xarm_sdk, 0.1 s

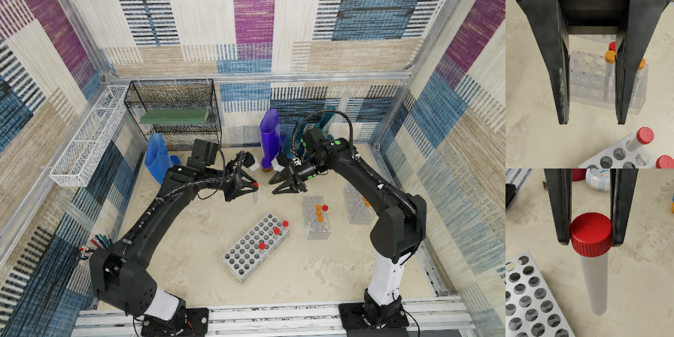R 327 -14 257, -19 87 -46, 98 20 -2, 35. L 314 53 286, 16 -84 -51, -98 -20 2, 20. Camera -107 58 887, 63 -1 -78, -3 -100 -1
right.set_servo_cartesian([326.8, -14.1, 257.0, -177.5, -62.4, 99.2])
right.set_gripper_position(321)
left.set_servo_cartesian([313.7, 52.8, 286.3, 178.1, -59.2, -76.9])
left.set_gripper_position(188)

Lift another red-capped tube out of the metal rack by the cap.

right.set_servo_cartesian([327.1, -14.0, 255.6, -177.9, -62.1, 99.6])
right.set_gripper_position(331)
left.set_servo_cartesian([313.3, 52.9, 286.0, 177.9, -59.2, -76.7])
left.set_gripper_position(147)
